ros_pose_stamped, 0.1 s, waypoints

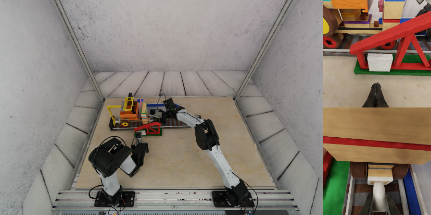R 483 121 40, 8 79 -60, 99 2 15, 17. L 327 198 45, 93 6 -35, 6 -100 0, 0. Camera -125 54 880, 66 1 -75, 0 -100 -1
right_pose: {position: {x: 0.4827, y: 0.1213, z: 0.0402}, orientation: {x: -0.601, y: -0.663, z: -0.357, w: 0.266}}
right_gripper: {position: 0.0174}
left_pose: {position: {x: 0.3265, y: 0.1979, z: 0.0451}, orientation: {x: -0.822, y: -0.025, z: -0.568, w: 0.016}}
left_gripper: {position: 0.0000}

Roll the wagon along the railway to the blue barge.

right_pose: {position: {x: 0.4799, y: 0.1335, z: 0.0370}, orientation: {x: -0.588, y: -0.666, z: -0.366, w: 0.279}}
right_gripper: {position: 0.0103}
left_pose: {position: {x: 0.3334, y: 0.1939, z: 0.0439}, orientation: {x: -0.820, y: -0.015, z: -0.571, w: 0.010}}
